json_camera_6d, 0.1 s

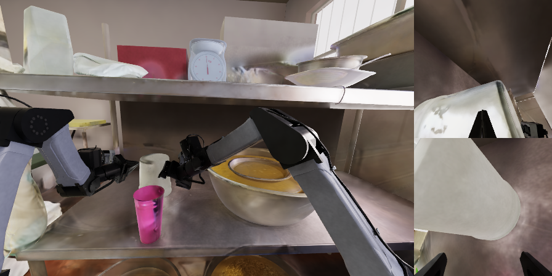R -154 171 627, -68 43 59, 72 51 46, 85. L -317 113 672, 45 -12 88, 42 -85 -33, 0. Camera 391, 3 -98 -19
{"right": {"position": [-0.154, 0.171, 0.627], "rotation": [0.105, -0.742, 0.662, 0.724, 0.513, 0.460], "gripper": 0.085}, "left": {"position": [-0.317, 0.113, 0.672], "rotation": [-0.786, -0.520, 0.333, 0.419, -0.845, -0.331], "gripper": 0.000}}

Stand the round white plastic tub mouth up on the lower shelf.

{"right": {"position": [-0.160, 0.141, 0.626], "rotation": [0.021, -0.931, 0.365, 0.719, 0.268, 0.641], "gripper": 0.086}, "left": {"position": [-0.309, 0.106, 0.704], "rotation": [-0.613, -0.728, 0.308, 0.536, -0.669, -0.514], "gripper": 0.000}}
